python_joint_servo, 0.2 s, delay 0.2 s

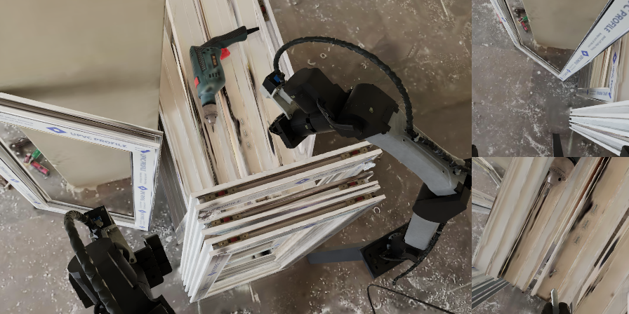R joints 34 119 128 -77 -1 18, 392 -44 830, 30 23 -92, 29 -95 -14, 6. L joints 12 76 98 -83 6 10, 276 350 921, 50 -1 -86, 0 -100 1, 93. Camera 225 317 1612, 17 -30 -94, -43 -88 21
right.servo_j([0.589, 2.081, 2.242, -1.341, -0.019, 0.320])
right.gripper.move(0.006)
left.servo_j([0.213, 1.324, 1.715, -1.445, 0.109, 0.177])
left.gripper.move(0.093)

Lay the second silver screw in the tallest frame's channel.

right.servo_j([0.590, 1.893, 2.281, -1.421, -0.104, -0.045])
right.gripper.move(0.002)
